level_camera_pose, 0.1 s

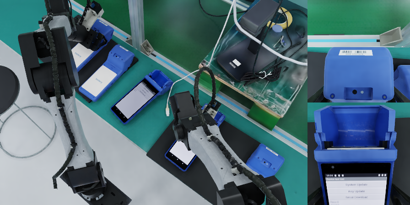R 136 770 301, 26 91 32, 78 0 -63, 93. L -210 738 676, 38 75 55, 79 4 -61, 81. Camera 811, 0 88 48, 100 0 0
R534693325526591532578500437093 L447684419538575555579504439081

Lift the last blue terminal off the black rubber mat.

R534694325527592530578498437093 L448694418539578549579498439065
